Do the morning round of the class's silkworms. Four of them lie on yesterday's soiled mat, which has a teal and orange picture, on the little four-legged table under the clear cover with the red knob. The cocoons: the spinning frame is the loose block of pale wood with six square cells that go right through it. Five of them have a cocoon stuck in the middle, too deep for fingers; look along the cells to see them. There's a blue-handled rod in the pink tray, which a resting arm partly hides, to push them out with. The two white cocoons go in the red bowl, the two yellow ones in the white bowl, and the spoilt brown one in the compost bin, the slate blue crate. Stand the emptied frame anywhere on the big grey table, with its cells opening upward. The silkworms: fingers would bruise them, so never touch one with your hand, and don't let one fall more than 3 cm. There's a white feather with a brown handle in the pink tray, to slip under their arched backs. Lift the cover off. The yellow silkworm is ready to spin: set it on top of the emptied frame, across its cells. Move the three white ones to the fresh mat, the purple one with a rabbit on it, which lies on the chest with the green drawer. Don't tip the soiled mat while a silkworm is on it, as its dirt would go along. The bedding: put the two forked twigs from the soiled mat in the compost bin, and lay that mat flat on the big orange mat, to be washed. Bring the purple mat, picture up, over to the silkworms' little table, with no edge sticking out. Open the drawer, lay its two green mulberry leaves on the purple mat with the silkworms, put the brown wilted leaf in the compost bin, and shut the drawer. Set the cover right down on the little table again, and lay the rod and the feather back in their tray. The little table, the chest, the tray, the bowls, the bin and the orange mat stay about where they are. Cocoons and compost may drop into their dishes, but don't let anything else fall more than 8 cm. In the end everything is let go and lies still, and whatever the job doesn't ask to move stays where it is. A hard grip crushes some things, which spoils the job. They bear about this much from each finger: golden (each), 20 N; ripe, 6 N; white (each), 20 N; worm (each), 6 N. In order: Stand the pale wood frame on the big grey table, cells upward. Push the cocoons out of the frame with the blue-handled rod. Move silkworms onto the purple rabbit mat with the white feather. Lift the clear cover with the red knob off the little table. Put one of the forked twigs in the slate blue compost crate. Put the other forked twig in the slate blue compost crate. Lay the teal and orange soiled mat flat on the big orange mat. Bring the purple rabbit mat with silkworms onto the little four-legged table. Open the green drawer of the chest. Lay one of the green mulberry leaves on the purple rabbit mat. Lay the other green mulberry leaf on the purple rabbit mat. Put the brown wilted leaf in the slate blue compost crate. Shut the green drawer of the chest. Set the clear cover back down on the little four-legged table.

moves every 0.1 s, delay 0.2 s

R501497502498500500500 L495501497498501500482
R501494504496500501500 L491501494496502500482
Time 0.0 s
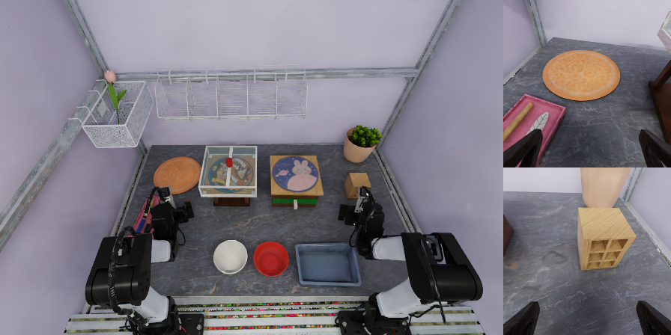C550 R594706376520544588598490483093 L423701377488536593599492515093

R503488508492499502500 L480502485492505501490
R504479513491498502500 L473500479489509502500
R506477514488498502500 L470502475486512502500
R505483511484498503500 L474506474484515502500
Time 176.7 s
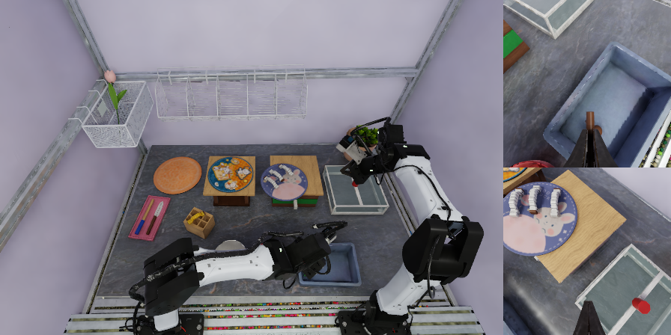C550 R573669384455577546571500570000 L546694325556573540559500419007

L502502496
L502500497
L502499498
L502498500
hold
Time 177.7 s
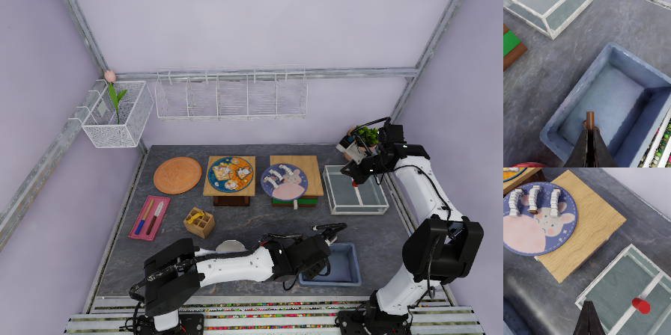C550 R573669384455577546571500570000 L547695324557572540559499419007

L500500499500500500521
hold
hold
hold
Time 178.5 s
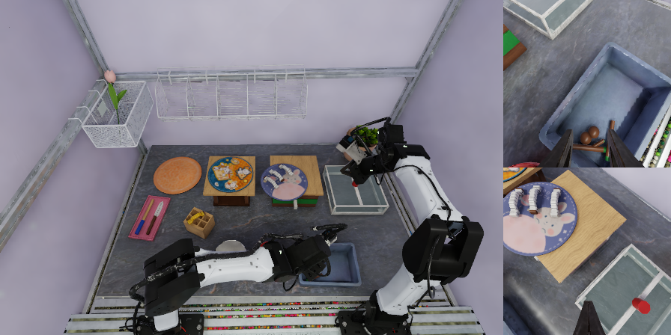C550 R573669384455577546571500570000 L547695324557572540558499419034

L491486512
L486475520
L481465527
L480454531
L488458521502502498500
L486463519501503499500
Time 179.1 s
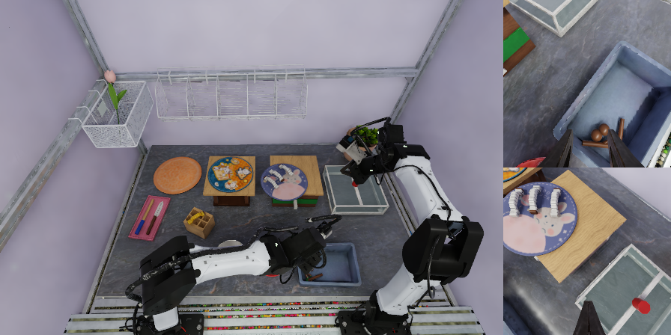C550 R573669384455577546571500570000 L542691331555573540561498420034

L482469520501502500500
L476469526
L472468532501498500500
L471469532501497500500
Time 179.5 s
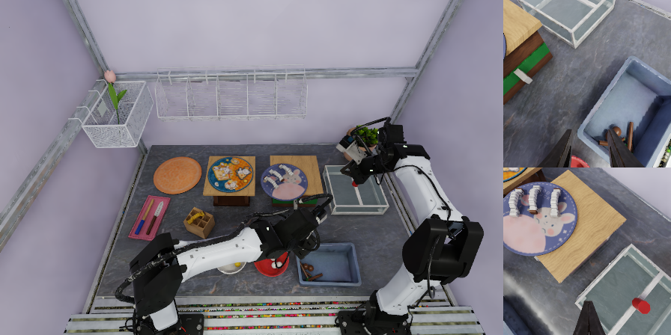C550 R573669384455577546571500570000 L538684338555573541561498421034

L472474530500497500500
R498501499500501502530 L470481530500496501500
R496501499500503504530 L469484531500495501500
R494501498500504505520 L467485532500495501500
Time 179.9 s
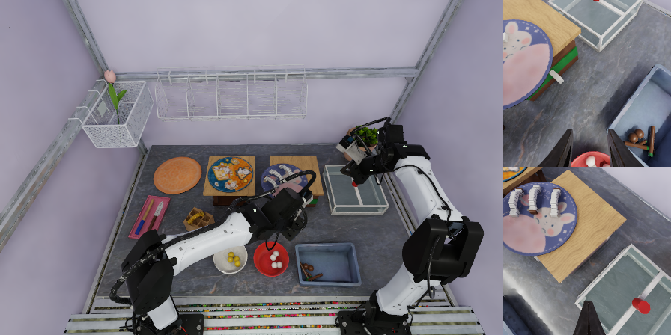C550 R573669384455577546571500570009 L529680349551574544567498426034

R495498498501503505500 L477484522501497500500
R491494497503506508500 L478485522501497500466
R487492496505508511500 L477486524501496500466
R483493495505510513500 L472486531500494500486
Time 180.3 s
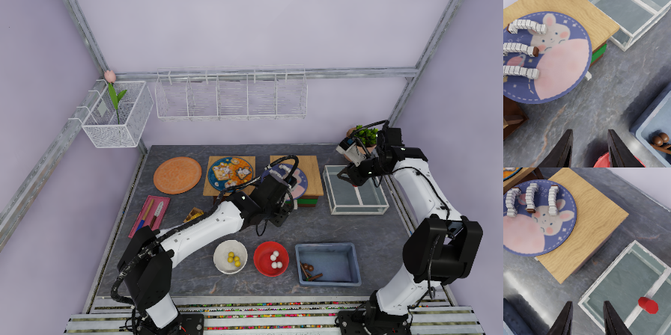C550 R573671383455576546574504567030 L520680358546575547573498432014

R485490499505507511500 L476487526501495500500
R484490502506508512500 L477491525500496501500
R484491502506509513500 L477496525499496502500
R481494498505511514500 L472496531499495502500
